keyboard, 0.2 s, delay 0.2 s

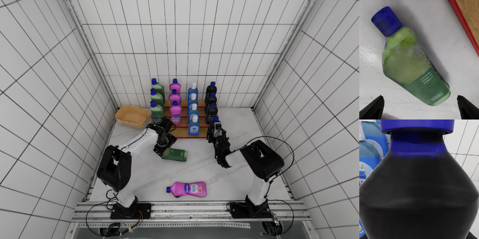R 221 758 559, -1 12 99, 100 -6 2, 69. L -75 787 434, 15 98 15, 65 -21 73, 91. Camera 889, 0 76 64, 100 1 0

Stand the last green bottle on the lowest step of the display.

R> f1 x14 L> f4 k1 q7
